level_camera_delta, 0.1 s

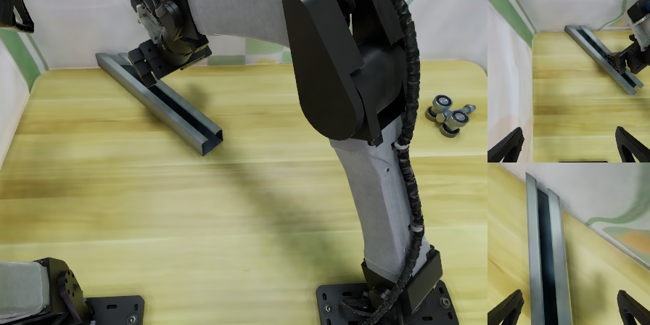R -145 461 523, -36 82 45, 77 -1 63, 93. L -298 251 352, -2 88 47, 100 1 4, 93. Camera 554, 1 84 55, 100 -2 0

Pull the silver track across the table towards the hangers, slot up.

R471512503501493502500
